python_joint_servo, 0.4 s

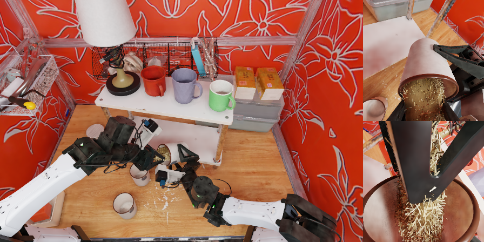R joints 60 73 26 53 34 -64, 262 -33 243, 90 44 7, 15 -45 88, 73. L joints -43 75 78 -47 17 -8, 236 25 271, 29 -68 -67, -72 -62 32, 41. Camera -126 -55 882, 64 0 -76, -1 -100 -1
right.servo_j([1.052, 1.280, 0.447, 0.917, 0.599, -1.121])
right.gripper.move(0.073)
left.servo_j([-0.742, 1.316, 1.356, -0.819, 0.305, -0.135])
left.gripper.move(0.041)

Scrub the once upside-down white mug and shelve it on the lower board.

right.servo_j([1.053, 1.279, 0.447, 0.924, 0.604, -1.122])
right.gripper.move(0.063)
left.servo_j([-0.638, 1.273, 1.230, -0.667, 0.551, -1.115])
left.gripper.move(0.032)
